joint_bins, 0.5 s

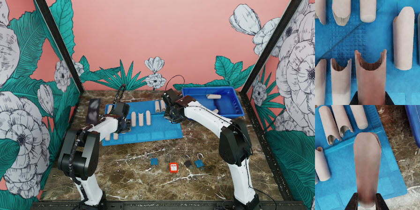R joints 37 124 108 -52 12 53, 429 -27 115, 41 6 -91, -28 -94 -18, 21. L joints -12 102 62 -24 -7 -15, 401 244 57, 44 4 -90, 9 -100 0, 27. Camera -119 64 891, 64 -1 -77, -1 -100 1

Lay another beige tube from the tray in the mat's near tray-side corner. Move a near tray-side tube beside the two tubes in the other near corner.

147 135 122 146 130 100 20 127 131 132 122 125 127 22
